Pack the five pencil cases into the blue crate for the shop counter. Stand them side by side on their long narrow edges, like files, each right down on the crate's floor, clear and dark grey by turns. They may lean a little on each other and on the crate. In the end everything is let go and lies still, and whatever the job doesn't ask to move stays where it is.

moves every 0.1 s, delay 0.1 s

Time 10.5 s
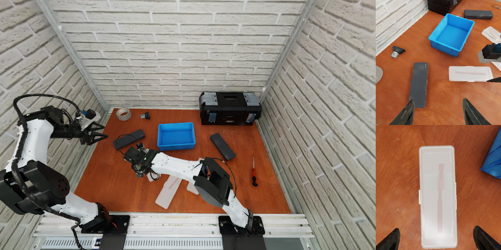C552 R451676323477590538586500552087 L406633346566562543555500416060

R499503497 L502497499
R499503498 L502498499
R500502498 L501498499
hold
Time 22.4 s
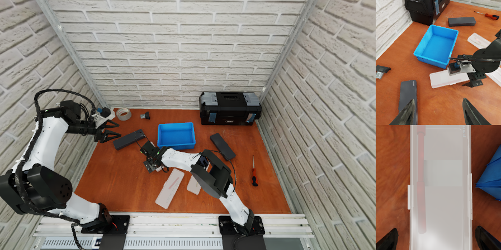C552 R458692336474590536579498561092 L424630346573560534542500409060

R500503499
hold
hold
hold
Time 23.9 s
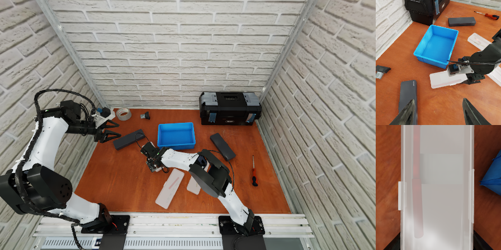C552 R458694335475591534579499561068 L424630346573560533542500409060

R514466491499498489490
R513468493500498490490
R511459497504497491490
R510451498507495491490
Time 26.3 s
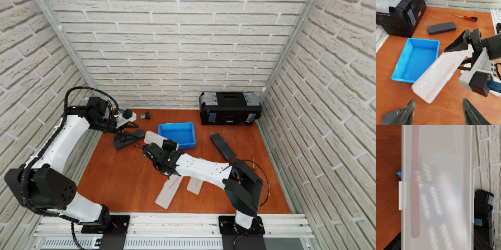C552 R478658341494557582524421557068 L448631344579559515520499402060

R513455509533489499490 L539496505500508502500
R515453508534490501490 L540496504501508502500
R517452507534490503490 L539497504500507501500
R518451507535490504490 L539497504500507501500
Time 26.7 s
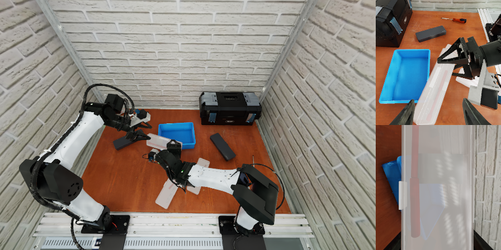C552 R484657341485538591508409540068 L463631343580560504506498400060

R519454504533490504490 L539497506501508501500
R518457502532488504490 L541497508502508501500
R518463500528489503490 L538502508503507500500
R516467499523491503490 L532505507503506500500
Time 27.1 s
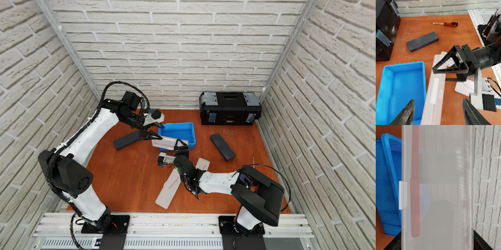C552 R492656342477519596499402519068 L477631343580559494493499400060

R509469498518493503490 L521505508503503501500
R506473498514494503490 L515506510503501501500
R506478498510496502490 L511506509503501500500
R507482498507497502490 L510508508
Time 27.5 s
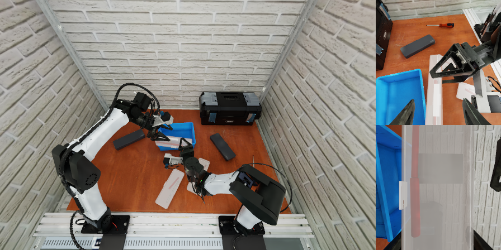C552 R496653343472507596496400506068 L485634342580560489487499401060

R505484497506498502490 L507506507
R504479497506498504490 L504508506500499501500
R503475496506499505490 L502509505
R504472497506499506490 L501511504
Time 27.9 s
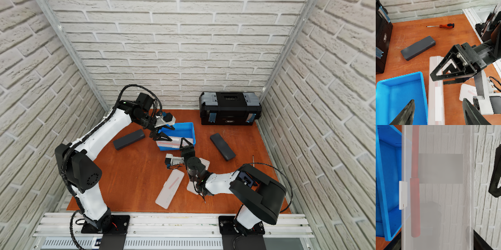C552 R497654344471507596493400505068 L487635343580559489485502401060

R504471496506500507490 L500511503498499502500
R503472497506499506490 L500509503498498502500
R503473497506500506490 L500508503
R502476497505500506490 L500507503
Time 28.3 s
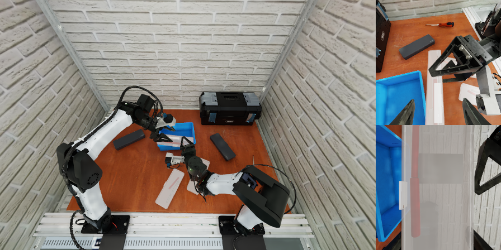C552 R498651343471505596495400503068 L487638343580559488485500401060

R502477497505500505490 L500505503
R502478497505500505490 L500502504
R502478498505500505490 L500502504
R502478498505500506490 L499502503
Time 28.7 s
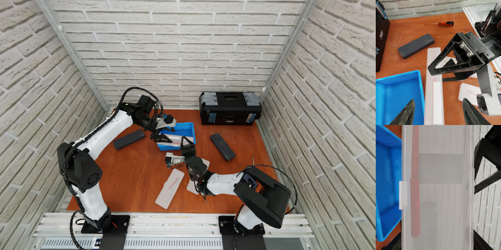C552 R498650343471505596495400503068 L487639343579560488485499401060

R502478498505500506490 L499502503
R502480498504500505490 L500501502
R501486499503500504490
R500492499502500503490
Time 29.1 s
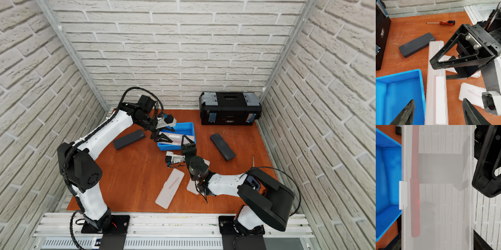C552 R498646343471501596498400501068 L487639343579560489487499401060

R500497500
hold
hold
hold
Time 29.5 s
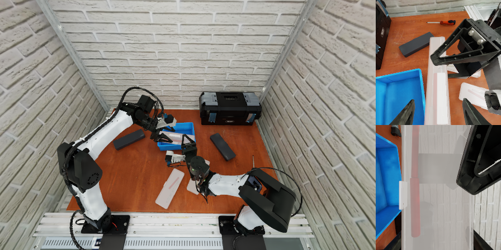C552 R498645343471499596500400499068 L487639343579561489487499401060

hold
L500500500500501500460
L500500500500501500460
L500500500500501500460
L500500499499501499475
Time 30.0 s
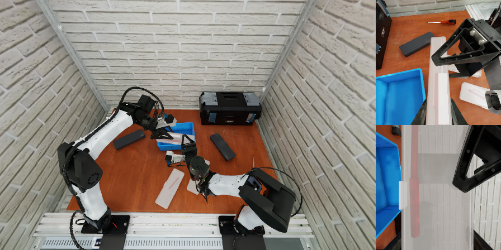C552 R498645343471500596499400499068 L487639344579561489487499401026

L500500499499501499475
L500500499499501499475
hold
hold
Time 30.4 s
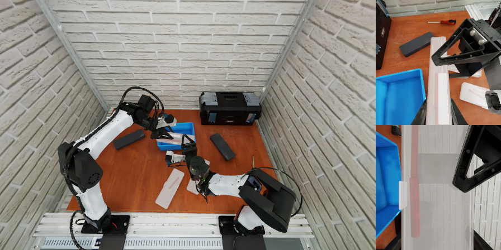C552 R498645343471500596499400499068 L487639344579561489487499401026

hold
hold
L500499498
L500499498
L500499498
L500499498
L500499498
L500499498
L501499498
L501498498
L501499499
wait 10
R500499500500500500519
R500499500500500500519
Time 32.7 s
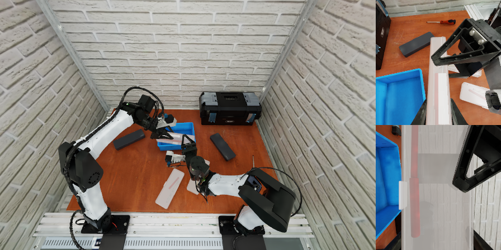C552 R498645343471500596499400500069 L487639344579561489486499401026

R502501496500501500517
R504512493497502493500 L498502505502498503490
R509520487493504491500 L497504514502496504490
R512524479490505490500 L496504522503495504490
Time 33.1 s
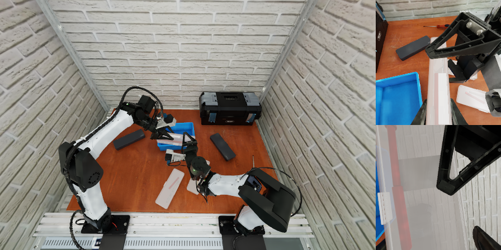C552 R498642342471495596509400497086 L488638342580558485484497401026

R519528477485507491500 L496505536503492504490
R523531478482508491500 L495506546504491504490
R521532485483507490500 L493506541504491504490
R523537492481508488500 L492509542504490504490
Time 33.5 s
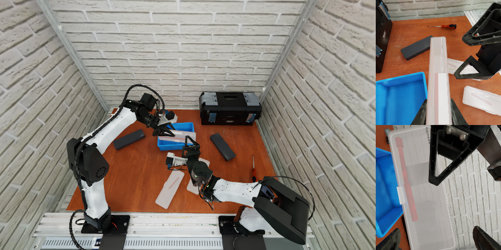C552 R501640336473499596516401504086 L489640350581557487487496401026

R525541496479509488500 L493510543504490504490
R527538497479509488500 L494508549506489503490
R528529499480509491500 L493513553506489503490
R530523502480510492500 L492517552506489504490
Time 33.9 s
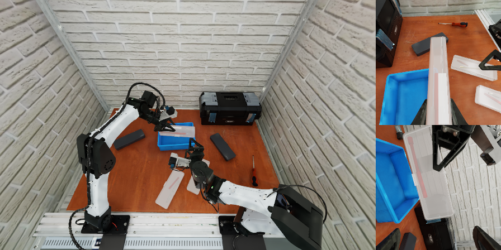C552 R505644334476512596521404517086 L488644360582557492493496400026

R529522503480510493500 L493516550506489504490
R531524502477510494500 L493519548506490503490
R533526501475510495500 L493522548506490503490
R527526498479507492500 L494514538506491503490
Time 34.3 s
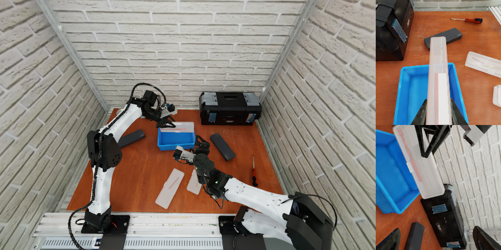C552 R512643337485523596532409527086 L487651372582557497499497400026

R528525496477506493500 L494515531506492503490
R530526496475506494500 L495514524507494503490
R535522498473508497500 L495517520506495503490
R538520497472509498500 L494525516504495504490
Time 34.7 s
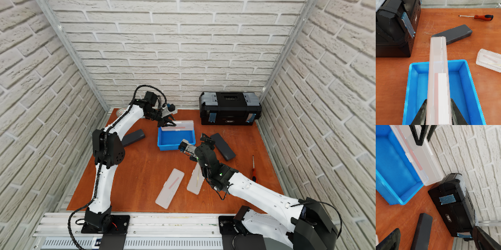C552 R518643341490537592541417538086 L487656378582557501501499400026

R536523494471507499500 L493527514503495504490
R535527492470507500500 L493526514503495504490
R534535492469506500500 L494523515505495503490
R533542492468506500500 L494521515505495503490
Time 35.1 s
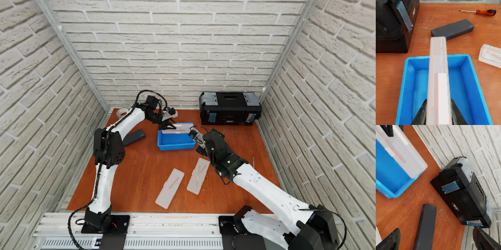C552 R528641346495551586557430544086 L487663378582557500502498400026

R533550490467505501500 L494521515504495504490
R532552488467505502500 L494519516505495503490
R531552487467505503500 L494520518504495504490
R530550486468504503500 L493524518503495504490
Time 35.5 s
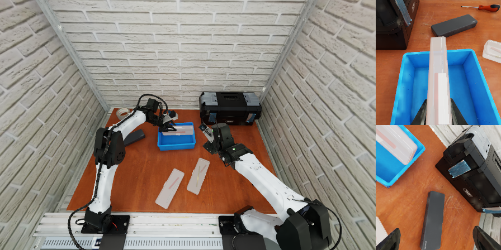C552 R538649350498567574569447550086 L487669378582557500502498400026

R530549485468504504500 L493523521503495504490
R530548483467504505500 L492521524503495504490
R529548482467504506500 L492516525504495504490
R527546481467504507500 L493510526505496503490
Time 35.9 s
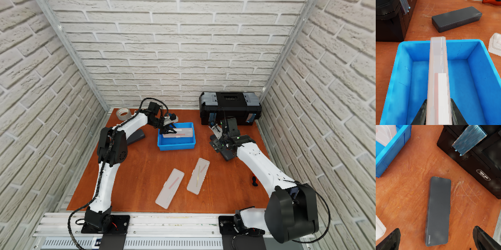C552 R549659354497581559579466551086 L487677380582558499502495400026

R517537476473501504500 L494503521505496503490
R513533475475500504500 L494500519506496503490
R513529475476499504500 L494500515505497503490
R514528478476500504500 L495500515505497503490
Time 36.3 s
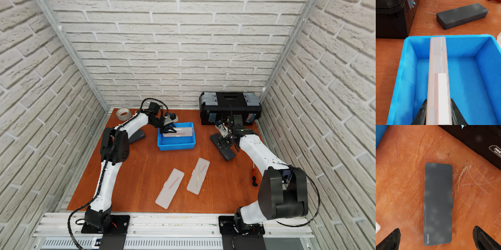C552 R556667356494589546586481548086 L486679383582558500503496400026

R513526476478499502500 L495500515505497503490
R508524472479498501500 L494501514504497504490
R505521472481497501500 L494500513504497504490
R506519474481497501500 L494500512504497504490
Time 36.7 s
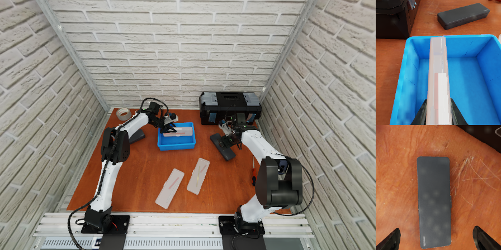C552 R560672358492592539589488545086 L486679384582558501503497400026

R507519474482497501500 L494500511504496504490
R507519474482497500500 L494501512504496503490
R506519474482496500500 L495500511504497503490
R505518474483496500500 L496499509503497502490
